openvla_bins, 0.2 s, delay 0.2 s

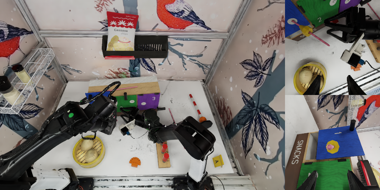R -111 100 826, -89 -34 31, 6 -75 -66, 50. L -148 130 672, 17 21 96, 92 32 -23, 41. Camera 883, 2 -63 -77

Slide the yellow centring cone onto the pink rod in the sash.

147 124 126 111 136 136 139 128 128 128 128 128 128 119
